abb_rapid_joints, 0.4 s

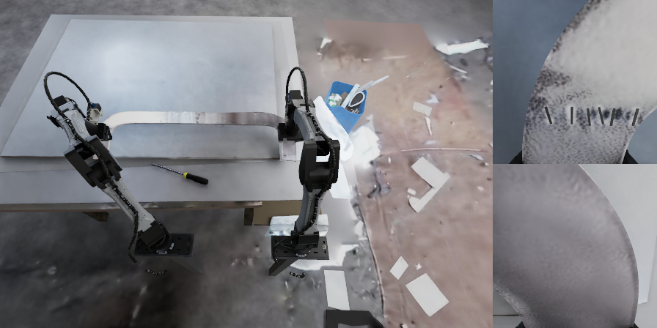R joints 5 116 97 -64 1 3, 416 -218 90, 13 0 -99, 3 -100 0, 59. L joints 40 131 119 -64 12 38, 407 548 89, 31 0 -95, 1 -100 1, 57. Camera -181 -32 989, 47 -1 -88, 2 -100 2
T_ROB_R: MoveAbsJ [4.5,115.8,96.8,-63.6,0.5,2.7], vmax, fine, tool0;
T_ROB_R: g_MoveTo 59.0;
T_ROB_L: MoveAbsJ [39.9,131.5,119.2,-64.0,11.6,38.2], vmax, fine, tool0;
T_ROB_L: g_MoveTo 56.6;

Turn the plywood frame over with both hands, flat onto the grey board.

T_ROB_R: MoveAbsJ [9.5,97.7,77.6,-37.6,5.7,7.8], vmax, fine, tool0;
T_ROB_R: g_MoveTo 19.2;
T_ROB_L: MoveAbsJ [45.6,122.9,105.3,-40.3,30.2,36.9], vmax, fine, tool0;
T_ROB_L: g_MoveTo 16.0;
